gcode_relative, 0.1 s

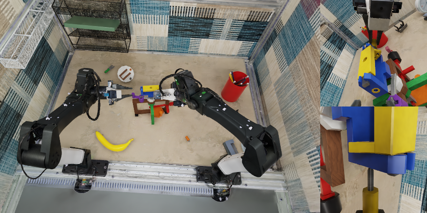R 323 -73 206, 63 34 -70, 72 9 69, 12. L 284 117 232, 20 -97 -16, -78 -6 -62, 24. Camera -184 -28 946, 49 1 -87, 6 -100 2

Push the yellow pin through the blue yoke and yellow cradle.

T1 G91 G1 X-0.3 Y-0.6 Z-0.3 A-0.2 B0.3 C-0.2 S0.0
T2 G91 G1 X0.0 Y0.0 Z0.0 A0.0 B0.0 C0.0 S24.0
